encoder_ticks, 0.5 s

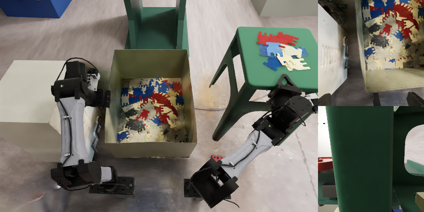R joints -52 65 61 8 -35 92, 310 -447 710, 96 -28 6, 6 0 -100, 25. L joints 11 77 98 -84 6 10, 279 261 597, 45 -1 -89, 0 -100 0, 92. Camera -154 -24 1232, 54 4 -84, 4 -100 -2
1462,2787,2743,2140,1652,3100,25,2177,2925,3164,1095,2118,2163,92

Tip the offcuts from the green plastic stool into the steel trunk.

1608,2661,2679,2242,1783,2997,0,2177,2925,3164,1095,2118,2163,92
